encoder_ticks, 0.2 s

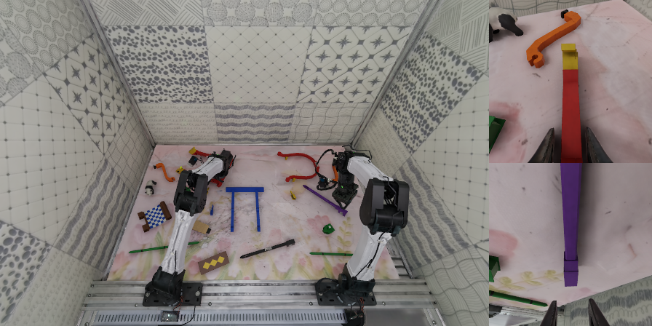R joints -6 114 89 -76 15 -50, 321 -383 69, -23 -24 -94, 71 -70 0, 30. L joints -17 149 120 -60 -57 -88, 510 295 17, 25 79 -56, 95 -32 -2, 31. Camera -118 57 881, 64 -1 -77, 0 -100 0
1983,3343,3055,1187,2217,1480,30,1850,3743,3413,1368,1403,1051,31

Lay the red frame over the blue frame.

1983,3343,3055,1187,2217,1480,31,1856,3737,3415,1376,1399,1053,31
